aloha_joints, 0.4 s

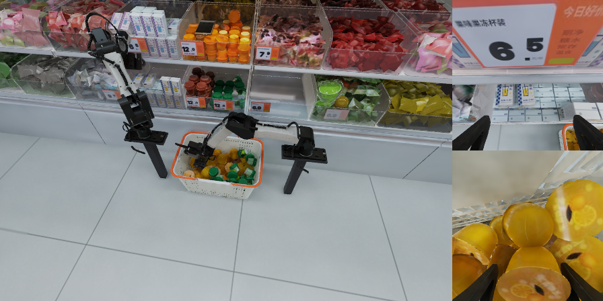R joints 89 176 123 -19 15 7, 54 148 131, 26 28 -92, 95 -22 20, 74. L joints 41 40 65 -67 34 26, 192 442 686, 83 -2 -55, -2 -100 1, 94. Camera -677 -130 1198, 62 10 -78, 15 -99 -1
[0.713, 0.701, 1.129, -1.164, 0.593, 0.455, 1.00, 1.549, 3.080, 2.154, -0.336, 0.261, 0.125, 0.78]

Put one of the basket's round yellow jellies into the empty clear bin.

[0.713, 0.701, 1.129, -1.164, 0.593, 0.455, 1.00, 1.549, 3.081, 2.156, -0.337, 0.260, 0.122, 0.70]
